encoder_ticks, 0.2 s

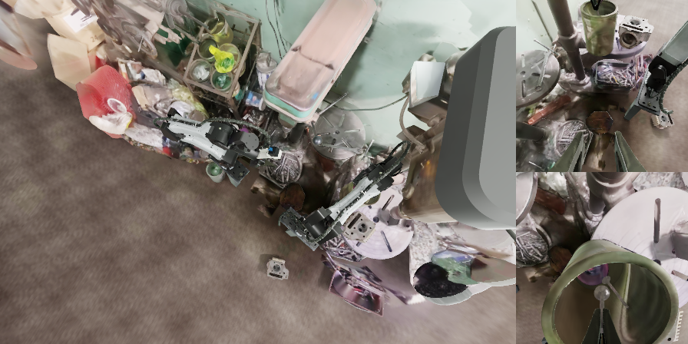R joints -10 82 80 -76 6 -8, 272 -305 660, 19 -15 -97, -6 -99 14, 4. L joints -69 32 46 -46 -4 -3, 92 34 708, 37 -76 -54, -90 -44 0, 30. Camera -171 -114 1680, 19 17 -97, 67 -74 0
1934,2976,2955,1184,2118,1956,4,1265,2411,2567,1521,2002,2016,30

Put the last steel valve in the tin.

1916,2985,2911,1244,2114,1996,0,1265,2411,2567,1521,2002,2016,30
